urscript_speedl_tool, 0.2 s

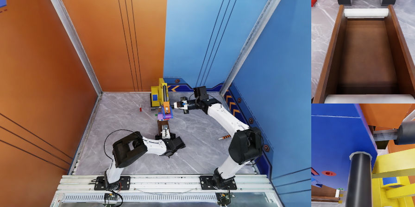R 108 624 502, -89 42 19, -8 -55 83, 0. L 59 836 419, -9 55 83, 99 0 11, 94. Camera 874, 0 76 65, 100 0 0

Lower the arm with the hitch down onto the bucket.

speedl(in_tool([-0.002, 0.002, -0.001, 0.01, 0.00, 0.00]), a=5) # right
rq_move(255) # right
speedl(in_tool([-0.001, -0.002, 0.001, -0.01, 0.01, 0.01]), a=5) # left
rq_move(1) # left
